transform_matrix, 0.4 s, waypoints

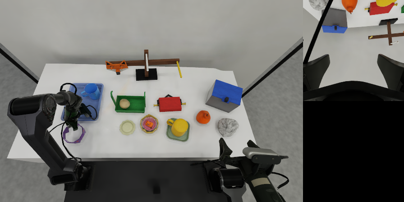R 109 -310 322, 89 0 -45, 4 100 7, 99. L 242 445 61, -27 41 -87, 82 57 1, 3. Camera -4 5 859, 46 -1 -89, 2 -100 2
right matrix: -0.445 0.038 0.895 0.109 0.077 0.997 -0.005 -0.310 -0.892 0.067 -0.446 0.322; gripper: 0.099
left matrix: -0.499 0.824 -0.269 0.242 0.715 0.567 0.408 0.445 0.489 0.012 -0.872 0.061; gripper: 0.003

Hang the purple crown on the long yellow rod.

right matrix: -0.444 0.039 0.895 0.109 0.076 0.997 -0.006 -0.310 -0.893 0.066 -0.446 0.323
left matrix: -0.496 0.818 -0.291 0.238 0.711 0.575 0.405 0.446 0.499 -0.006 -0.867 0.075; gripper: 0.000
